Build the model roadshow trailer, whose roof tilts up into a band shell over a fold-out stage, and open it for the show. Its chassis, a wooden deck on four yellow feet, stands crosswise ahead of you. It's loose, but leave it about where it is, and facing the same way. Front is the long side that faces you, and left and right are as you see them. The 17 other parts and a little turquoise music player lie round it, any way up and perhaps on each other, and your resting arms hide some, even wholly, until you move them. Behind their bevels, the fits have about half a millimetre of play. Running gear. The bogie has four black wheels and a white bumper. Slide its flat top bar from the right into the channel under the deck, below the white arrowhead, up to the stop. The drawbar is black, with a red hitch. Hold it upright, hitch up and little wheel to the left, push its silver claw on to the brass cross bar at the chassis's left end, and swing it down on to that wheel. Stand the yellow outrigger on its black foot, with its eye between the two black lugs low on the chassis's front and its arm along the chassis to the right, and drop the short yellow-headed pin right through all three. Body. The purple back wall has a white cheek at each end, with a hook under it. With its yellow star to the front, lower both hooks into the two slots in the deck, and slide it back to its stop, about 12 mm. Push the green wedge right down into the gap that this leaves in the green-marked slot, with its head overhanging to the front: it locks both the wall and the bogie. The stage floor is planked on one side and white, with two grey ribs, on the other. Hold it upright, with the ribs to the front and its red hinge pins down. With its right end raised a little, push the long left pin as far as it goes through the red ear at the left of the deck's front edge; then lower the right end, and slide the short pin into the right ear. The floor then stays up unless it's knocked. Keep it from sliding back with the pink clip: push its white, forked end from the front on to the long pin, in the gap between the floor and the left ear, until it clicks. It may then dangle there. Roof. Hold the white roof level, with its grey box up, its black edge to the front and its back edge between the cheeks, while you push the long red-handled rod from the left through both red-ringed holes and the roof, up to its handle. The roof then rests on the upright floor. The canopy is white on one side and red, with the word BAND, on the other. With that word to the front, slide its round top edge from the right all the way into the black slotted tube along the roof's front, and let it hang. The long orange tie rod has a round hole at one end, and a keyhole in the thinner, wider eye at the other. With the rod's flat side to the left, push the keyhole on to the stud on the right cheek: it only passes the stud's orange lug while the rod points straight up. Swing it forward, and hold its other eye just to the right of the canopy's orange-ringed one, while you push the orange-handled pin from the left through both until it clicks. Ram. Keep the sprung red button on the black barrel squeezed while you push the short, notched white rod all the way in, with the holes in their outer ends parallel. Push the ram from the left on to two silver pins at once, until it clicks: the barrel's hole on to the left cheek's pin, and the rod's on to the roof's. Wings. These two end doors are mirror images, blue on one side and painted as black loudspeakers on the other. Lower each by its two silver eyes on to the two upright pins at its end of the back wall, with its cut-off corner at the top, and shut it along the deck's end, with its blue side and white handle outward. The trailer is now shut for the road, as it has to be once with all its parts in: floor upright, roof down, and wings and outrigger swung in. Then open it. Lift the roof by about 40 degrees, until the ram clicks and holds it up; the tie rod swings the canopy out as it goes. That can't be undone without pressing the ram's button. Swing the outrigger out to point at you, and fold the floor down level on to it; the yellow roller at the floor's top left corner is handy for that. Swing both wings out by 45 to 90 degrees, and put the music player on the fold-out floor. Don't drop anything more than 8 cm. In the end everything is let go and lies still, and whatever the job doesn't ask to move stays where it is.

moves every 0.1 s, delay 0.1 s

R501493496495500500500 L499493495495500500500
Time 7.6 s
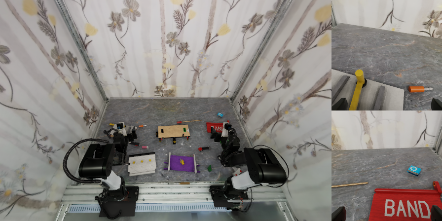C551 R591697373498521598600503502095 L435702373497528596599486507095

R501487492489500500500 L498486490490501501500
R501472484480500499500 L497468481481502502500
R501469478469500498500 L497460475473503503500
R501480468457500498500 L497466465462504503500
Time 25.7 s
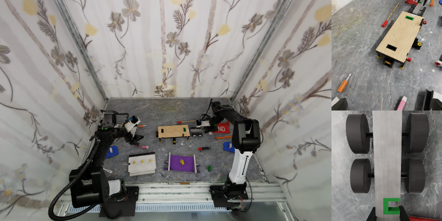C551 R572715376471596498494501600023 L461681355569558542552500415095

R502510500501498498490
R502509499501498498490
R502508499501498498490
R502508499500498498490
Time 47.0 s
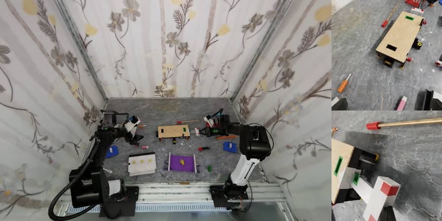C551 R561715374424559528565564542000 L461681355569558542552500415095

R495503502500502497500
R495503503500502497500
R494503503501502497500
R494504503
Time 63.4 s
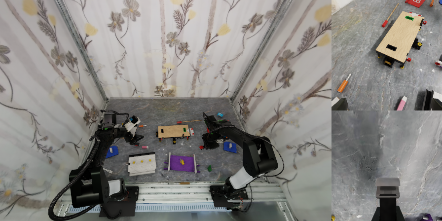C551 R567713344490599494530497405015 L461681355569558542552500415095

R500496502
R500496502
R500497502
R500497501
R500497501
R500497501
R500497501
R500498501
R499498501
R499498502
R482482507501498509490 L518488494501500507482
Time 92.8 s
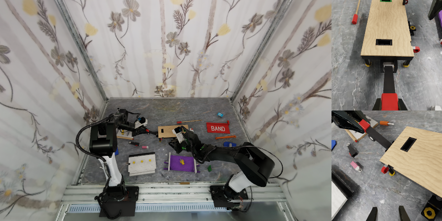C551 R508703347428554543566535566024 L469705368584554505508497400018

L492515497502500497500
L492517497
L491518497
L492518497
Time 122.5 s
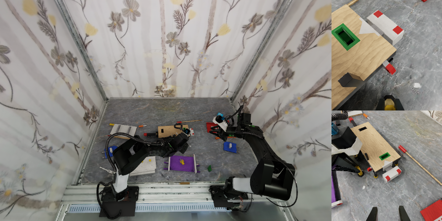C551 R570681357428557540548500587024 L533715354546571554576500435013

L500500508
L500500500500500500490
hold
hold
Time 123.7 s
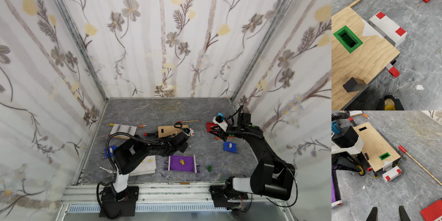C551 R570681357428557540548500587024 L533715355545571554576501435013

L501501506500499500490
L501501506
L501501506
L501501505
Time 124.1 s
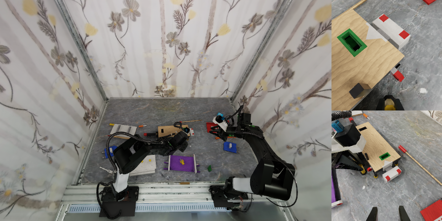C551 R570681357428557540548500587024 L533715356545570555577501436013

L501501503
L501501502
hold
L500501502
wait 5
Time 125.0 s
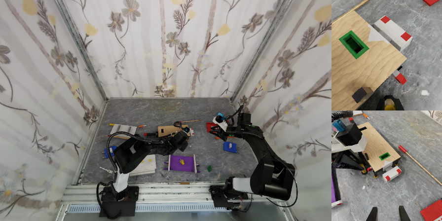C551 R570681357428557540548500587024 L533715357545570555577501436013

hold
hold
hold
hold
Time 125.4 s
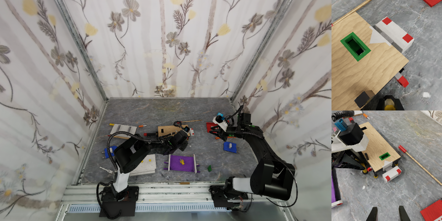C551 R570681357428557540548500587024 L533715358545570555577501436013

hold
hold
L500501498
L500501498
L500501498
L500501498
L500501498
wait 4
L500501499500500501514
L499501499500500501510
L499499498500500500508
L501494497
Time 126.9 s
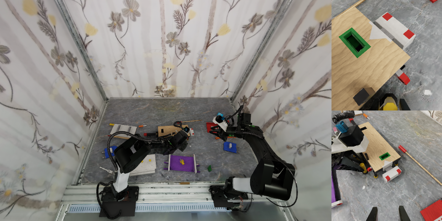C551 R570681357428557540548499587024 L532716357543572554577501436023

L498487494
L494481490
L492476487502500497500
L492469486503500496500
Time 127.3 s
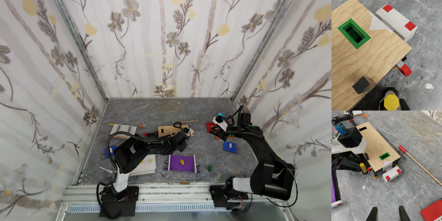C551 R570681357428557540548499587024 L530716355542574553577502436023

L497472492503499496500
L500478496503499496500
L501484499503499496500
L501486501503499497500
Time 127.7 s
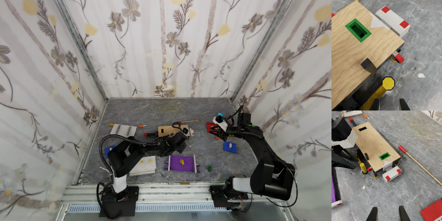C551 R570681357428557540548499587024 L529712353543573553576502435023

L501486501503499496500
L502485501503499496500
L502485501503499496500
L502485501503499496500
L502484501503499496500
L502484501503499496500
L502486501503499496500
L502487501503499497500
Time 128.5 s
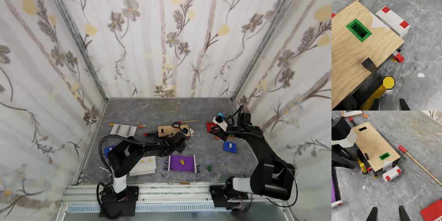C551 R570681357428557540548499587024 L528712352543573553576501435023

L501488501503499497500
L502488501503499497500
L502488501503499497500
L502488501503499497500
L501488501503499497500
L501488501503499497500
L502489502503499497500
L502491502502499497500
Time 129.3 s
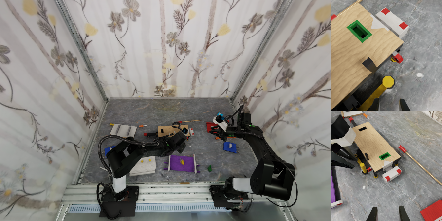C551 R570681357428557540548499587024 L528711352544573553576501435023

L502491502502499497500
L502491502502499497500
L501491502502499498500
L502491502502499498500
L502491502502499498500
L500485490504510506500
L499478479505521514500
L500474470506531521500
L504474468505538525500
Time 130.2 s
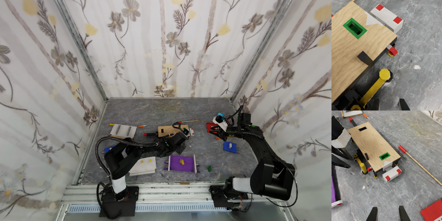C551 R570681357428557540548499587024 L527709349543575550570508429023

L505479468505541528500
L501486466504543531500
L497491464504543533500
L496494464503544534500
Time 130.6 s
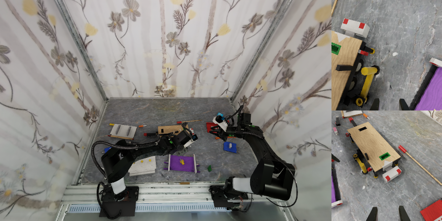C551 R570681357428557540548499587024 L530701339538584538529528408023

L495498465503544534500
L494503466502543535500
L491507466502543537504
L491506467502543537500
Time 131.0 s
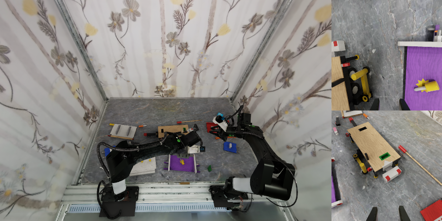C551 R570681357428557540548499587024 L532697329526593528481533408024

L489506470503542536500
L487506472504542536500
L486508474504542537500
L487510476504542537500
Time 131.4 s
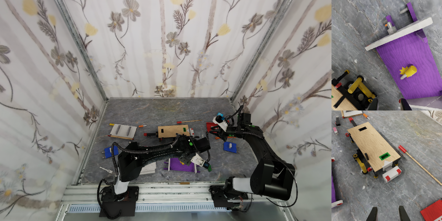C551 R570681357428557540548499587024 L533697321510597524441525423026

L486520482504537533500
L484529489503531529500
L483528498502520522500
L486524505501511514500
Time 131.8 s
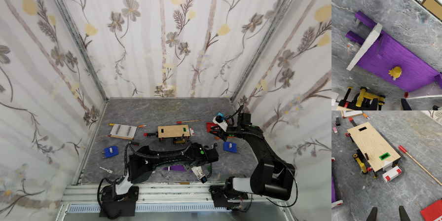C551 R570681357428557540548499587024 L533703315492596528413507452026

L488516505501506509500
L491511504500504507500
L494508502500503505500
L495507502500502504500
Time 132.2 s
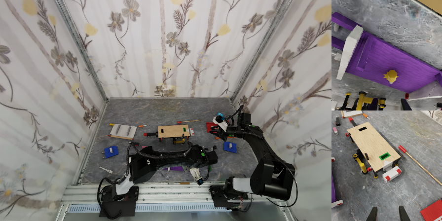C551 R570681357428557540548499587024 L531705315489595529410503456026

L495507502500501504500
L494507502500501505500
L494507501500501505500
L494507501500501505500
L493507501499501505500
L493507502499500505500
L493507501499500505500
L494507501499501505500
L494507501499501505500
L494507501499501505500
L494506501499501504500
L494506501499501504500
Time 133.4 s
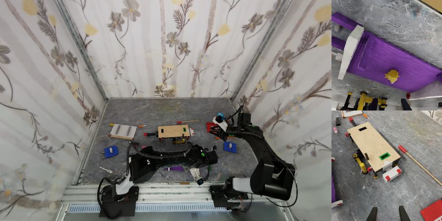C551 R570681357428557540548499587024 L531705315490595529410504457026

L494506501499500504500
L494506501500500504500
L494506501500500504500
L494506501499500504500
L494506501499500504500
L494506501499500504500
L494506501499500504500
L494506501499500504500
L494505501499500504500
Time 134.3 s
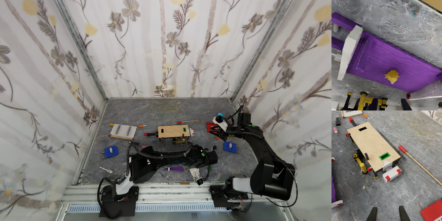C551 R570681357428557540548499587024 L531706315489595529410503457026

L495503500
L497501500
hold
hold
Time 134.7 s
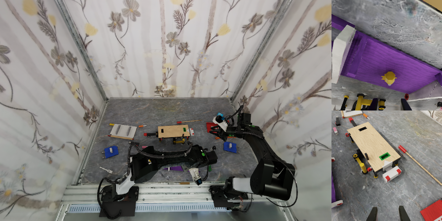C551 R570681357428557540548499587024 L530707316486595529410500457026

hold
L498505502
L498510503
L497516505
L498518505501500500500
L501517505
L503512505
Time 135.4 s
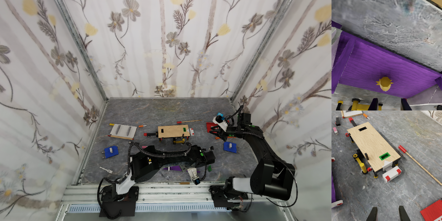C551 R570681357428557540548499587024 L528712317484595528410497457026

L504510505502501497500
L503509505
L502509505
L503507504
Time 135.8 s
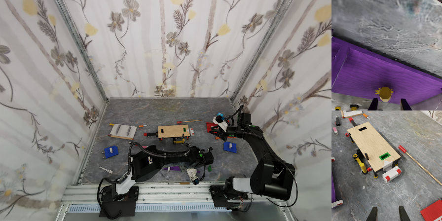C551 R570681357428557540548499587024 L527715317484595529410498457026

L503506504
L503506504
L503504503
L502503503
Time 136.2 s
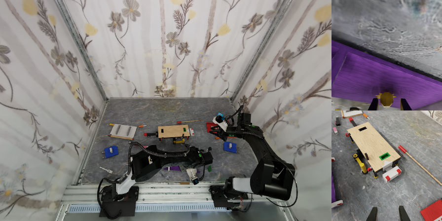C551 R570681357428557540548499587024 L528716318486595529409499458026

L502502502
L501502501
L501502501
L501502501
L501502501
L501502501
L501502501
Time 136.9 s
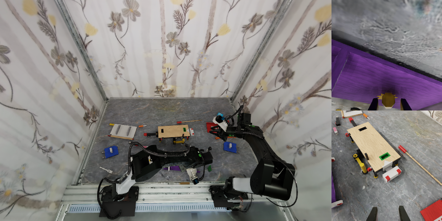C551 R570681357428557540548499587024 L528716318486595529409500458026

hold
hold
hold
hold
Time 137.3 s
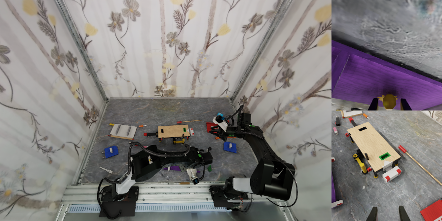C551 R570681357428557540548499587024 L528717319486594530409500458026

hold
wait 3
L500500500500500501492
L500500500500500501492
L500499500500500501493
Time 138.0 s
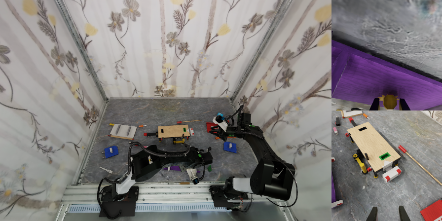C551 R570681357428557540548499587024 L528717319486594530409500458019

hold
L500497500
L500497500
L500497500
L500497500
L500497500500500500489
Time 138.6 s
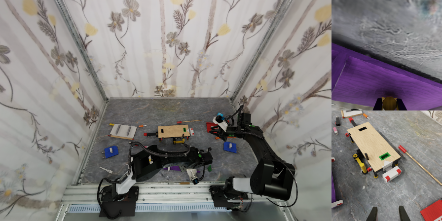C551 R570681357428557540548499587024 L528718319486594530409500458017

L501497500500500500489
L501497500500500500493
L501497500500500499493
L502497500500500499493
L502495500
L502492500
L502482500
L502472500
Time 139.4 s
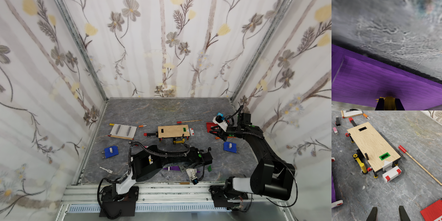C551 R570681357428557540548499587024 L527717318485594530409499458013

L503468500
L502467500
L500474499
L499479499
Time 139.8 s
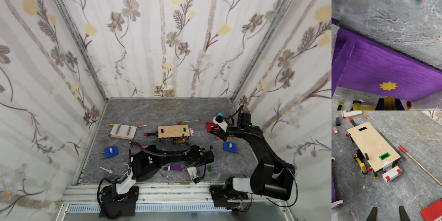C551 R570681357428557540548499587024 L528712319484594530409498458013

L500483499
L501484500500500497490
L502484500501500496490
L503484500501500496490
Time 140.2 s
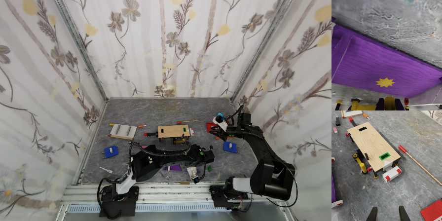C551 R570681357428557540548499587024 L527712319482594529410496458013

L504484500501500496490
L504484500501500496490
L504484500501500496490
L504484501501500496490
L504484501501500496490
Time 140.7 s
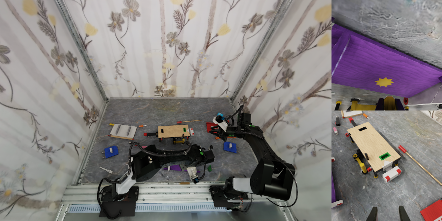C551 R570681357428557540548499587024 L527711319482594529410496458013

L503486501501500496490
L503487500501500496490
L503487500501500496490
L503488500501500496490
L502488500501500496490
L502488500501500496490
L502488500501500496490
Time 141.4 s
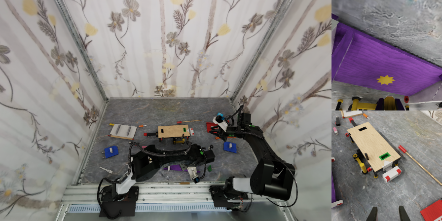C551 R570681357428557540548499587024 L528710319483594529410497458013

L502489500501500497490
L502490500500500497490
L502492500
L501493500
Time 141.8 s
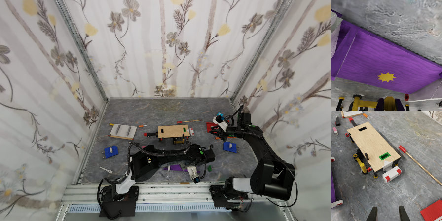C551 R570681357428557540548499587024 L528709319484594530409498458013

L502493500
L502493500
L502493500
R485508496498493495500 L492479501502491490490
R469516492497487490500 L482464502504482483490
R452526487494480484500 L473462504506472475490
R447532485494477480500 L472467506507465470490
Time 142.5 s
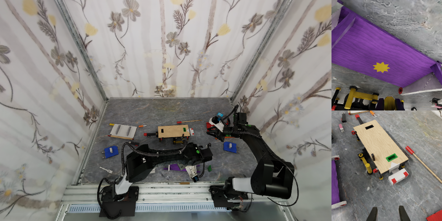C551 R563684355427560532540499592024 L523703319489594531413506450013

R453532487494479479500 L475482508507462468490
R460530489496481479500 L480491510507460467490
R480521495498490484500 L485494513507459466490
R495512500499496489500 L489492517509459464490
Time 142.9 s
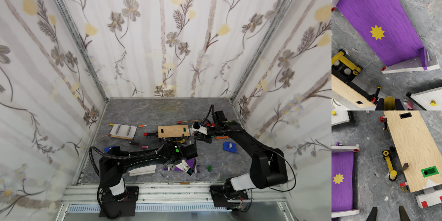C551 R545692350433574510515500599024 L511696319502593536440530426013

R505506502500500494500 L492490520509459463490
R506503503500501496500 L494490522510458463490
R504503502500500497500 L497490525510458463490
R504503502 L499491527511458462490
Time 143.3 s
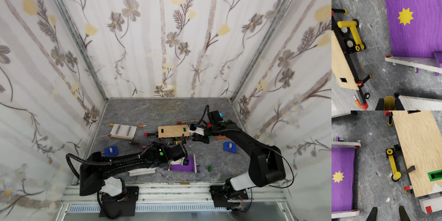C551 R544694350437577509513499599024 L504694323514587547484549414013

R504502502 L501492530511458462490
R503502501 L502491532511457462490
R503502501 L506490534512457461490
R503502502 L507490535512457460490
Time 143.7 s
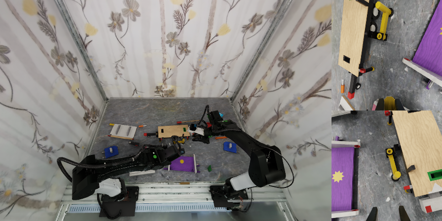C551 R544694350437577509513499599024 L501694330517576562538554424013

R503502502 L509492537512457460490
R503502502 L510496539512457461490
R503502502 L514501541512457462490
R503502502 L516502541512457462490
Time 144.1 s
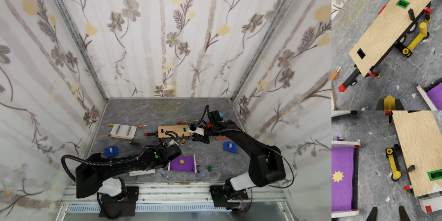C551 R544694350437577509512499599024 L503694340512565575578541452013

R503502501 L523501543514457461490
R502501500 L530498545515456459490
L534505537514464465490
L533515529512471471490
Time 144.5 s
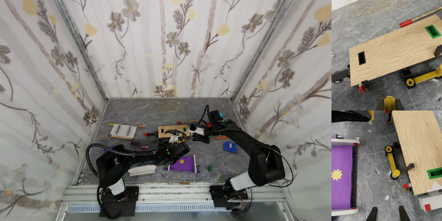C551 R544694350438578508512499599024 L512698351499557582598517489013

L520517517509481481490
L510515510508488487490
L504505506507492491490
L503500505506495494490
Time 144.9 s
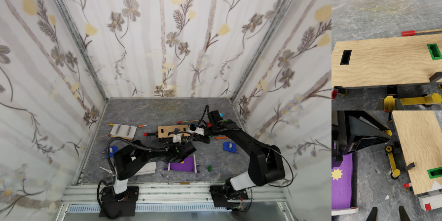C551 R545694350438578508512499599024 L516703355495554584600504504013

L502503503505496497490
L502503503504497498490
L502504502504498499490
L502504502503498499490
